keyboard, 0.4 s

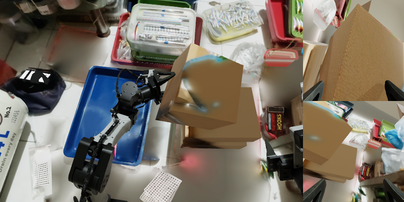R 351 523 115, 7 47 88, 93 -34 11, 90. L 83 696 375, 92 -4 38, -15 -95 27, 94. Camera 950, 0 92 40, 100 0 0

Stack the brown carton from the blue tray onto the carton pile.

L> a3 f31 w2 k4 j1
